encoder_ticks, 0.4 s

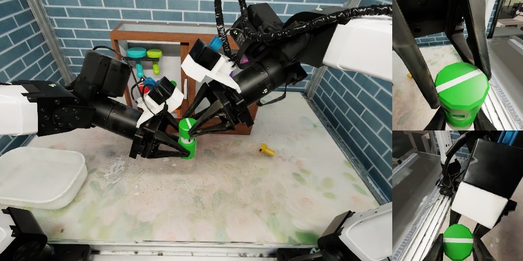R joints 38 79 77 -58 -55 -56, 149 -10 292, -29 82 -50, 94 34 1, 34. L joints -39 68 45 -12 55 29, 149 3 236, -16 -93 -34, -99 17 2, 34. Camera -118 -12 522, 74 -2 -68, 1 -100 3
2484,2951,2922,1386,1424,1409,34,1599,2826,2560,1909,2675,2377,34

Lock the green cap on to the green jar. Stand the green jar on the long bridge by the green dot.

2484,2964,2920,1383,1430,1413,0,1599,2825,2559,1922,2677,2377,0
